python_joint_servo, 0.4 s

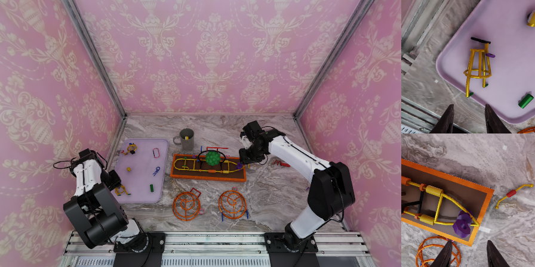R joints 25 96 75 -55 -4 10, 320 -152 127, 19 15 -97, 24 -97 -10, 41. L joints 38 82 56 -62 1 -4, 191 446 98, 4 1 -100, 66 -75 2, 38. Camera -120 58 882, 63 0 -78, 0 -100 0
right.servo_j([0.434, 1.673, 1.307, -0.959, -0.063, 0.173])
right.gripper.move(0.041)
left.servo_j([0.657, 1.430, 0.973, -1.074, 0.023, -0.070])
left.gripper.move(0.038)

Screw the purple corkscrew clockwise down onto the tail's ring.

right.servo_j([0.307, 1.619, 1.180, -0.826, -0.342, -0.575])
right.gripper.move(0.034)
left.gripper.move(0.037)
